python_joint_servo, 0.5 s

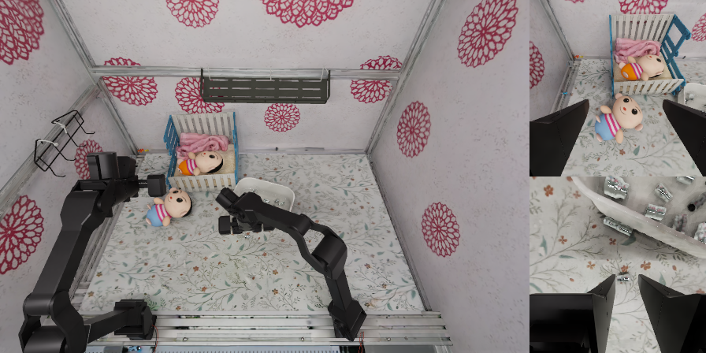R joints 49 115 89 -52 10 43, 301 -2 59, 26 4 -97, 9 -100 -2, 26. L joints 0 69 75 -45 1 0, 348 303 287, 77 -1 -63, -1 -100 1, 86. Camera -126 -65 881, 63 0 -77, -1 -100 0
right.servo_j([0.855, 2.007, 1.549, -0.905, 0.171, 0.749])
right.gripper.move(0.026)
left.servo_j([-0.001, 1.200, 1.306, -0.788, 0.014, -0.002])
left.gripper.move(0.086)

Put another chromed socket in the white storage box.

right.servo_j([0.912, 1.956, 1.410, -0.797, 0.216, 0.747])
right.gripper.move(0.028)
